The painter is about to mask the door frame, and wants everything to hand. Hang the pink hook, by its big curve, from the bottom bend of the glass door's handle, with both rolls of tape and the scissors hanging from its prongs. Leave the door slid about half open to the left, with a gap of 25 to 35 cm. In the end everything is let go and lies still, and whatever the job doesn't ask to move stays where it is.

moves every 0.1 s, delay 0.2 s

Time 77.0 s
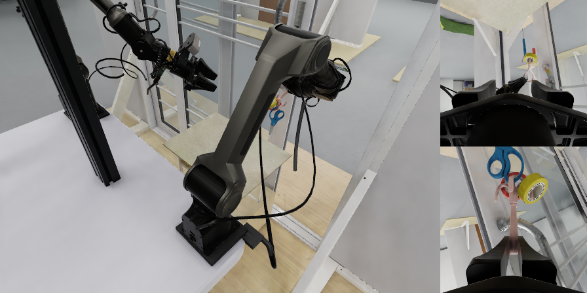C541 R561611451487547587406467504010 L497603438586550502502493600058

R496494510504500505491 L499504500
R496493510504499504491
R496492509503499504491
R495490506503498502491
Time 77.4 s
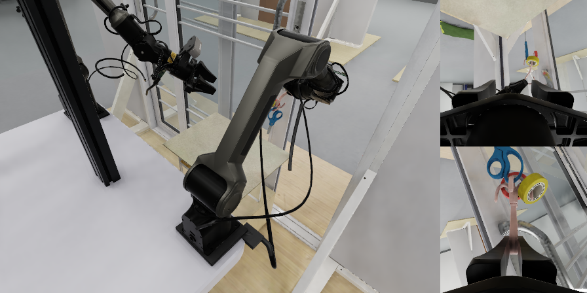C541 R561614454487546588408462506010 L497605439585553503501493600058

R495489504503498502491
R495488503503498501491
R495488502503498500491
R495487502503498500491
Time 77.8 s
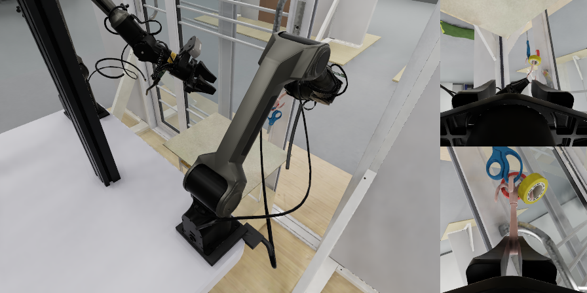C541 R561615455486546588409460506010 L497605439585553502502493600058

R495488502503498500491
R496489502503498500491
R497490502503499500491
R499492501
